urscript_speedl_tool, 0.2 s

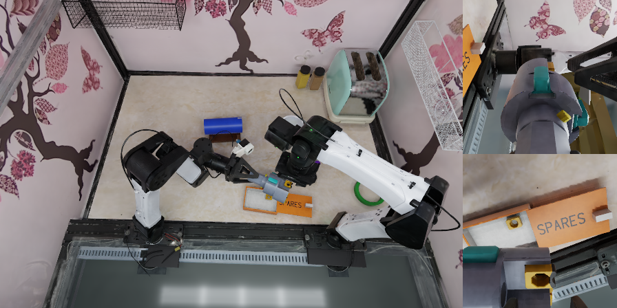R 166 682 265, 1 100 -2, 90 -2 -44, 34. L 58 731 293, 91 0 -41, 0 -100 -1, 34. Camera 875, -2 89 46, 100 2 0

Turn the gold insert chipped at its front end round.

speedl(in_tool([0.000, 0.000, 0.000, 0.00, 0.00, -0.01]), a=5) # right
rq_move(162) # right
speedl(in_tool([0.000, 0.000, 0.000, 0.00, 0.00, 0.00]), a=5) # left
rq_move(255) # left
